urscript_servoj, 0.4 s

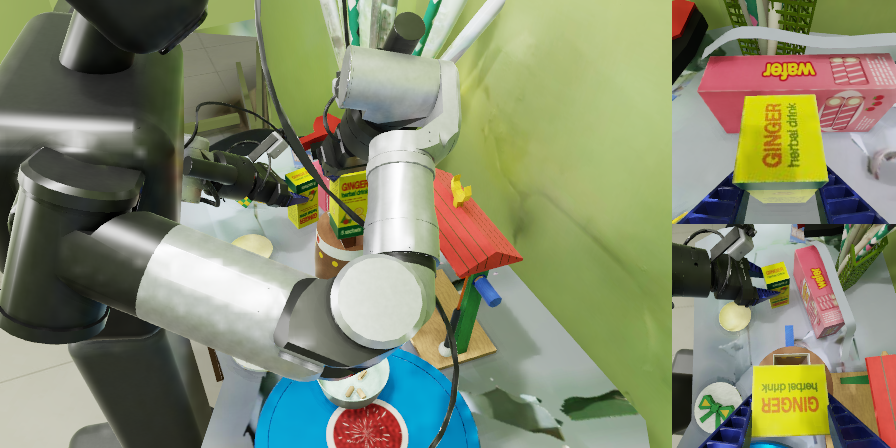R joints -77 -42 39 -108 -95 83 -108, 321 61 343, -8 62 -78, 99 12 0, 55. L joints 39 23 -23 -139 -44 51 27, 263 307 121, 78 33 -53, 38 -92 0, 47. Camera 169 -611 851, 14 73 -67, 98 -19 0
servoj([-1.3384, -0.7335, 0.6756, -1.8895, -1.6494, 1.4404, -1.8857]) # right
rq_move(121) # right
servoj([0.6781, 0.4097, -0.3939, -2.4317, -0.7678, 0.8858, 0.4637]) # left
rq_move(139) # left

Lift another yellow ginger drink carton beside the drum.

servoj([-1.3315, -0.7423, 0.6721, -1.9200, -1.6587, 1.4425, -1.8717]) # right
rq_move(223) # right
rq_move(252) # left
